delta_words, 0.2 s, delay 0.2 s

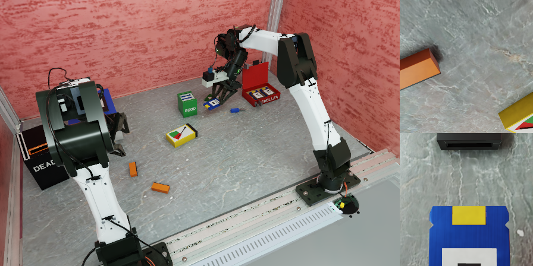R 62 601 854, -40 86 -31, -60 0 80, 42. L -239 597 620, 34 90 26, 4 -29 96, 81. Camera 701, -1 67 74, 100 1 0

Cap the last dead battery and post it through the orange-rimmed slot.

R close 7 L left 19 down 13 near 29 tipnear 17 ccw 18 tipright 3 open 1
